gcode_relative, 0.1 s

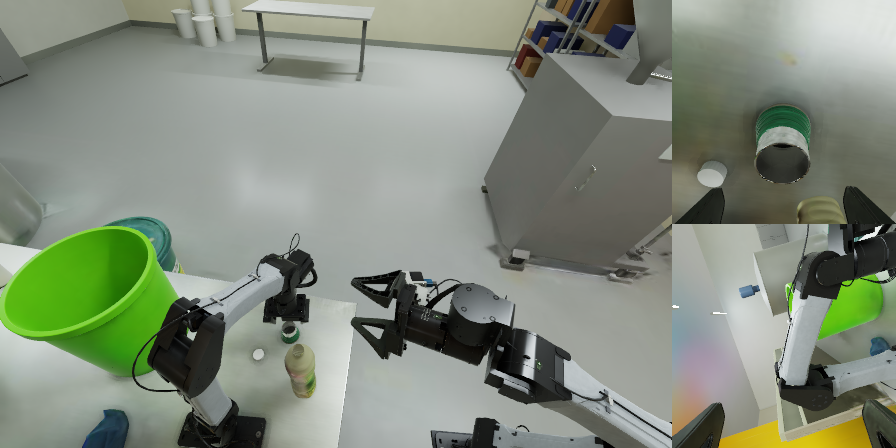R 140 17 435, 37 91 -18, -27 -8 -96, 91. L 260 188 91, -2 1 -100, 9 -100 -1, 74. Camera -105 51 884, 69 3 -72, 7 -100 3

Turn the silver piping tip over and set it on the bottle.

T1 G91 G1 X-0.5 Y-0.2 Z0.0 A0.0 B0.0 C0.0 S91.9
T2 G91 G1 X-3.6 Y1.2 Z-10.8 A0.1 B0.2 C0.0 S75.3
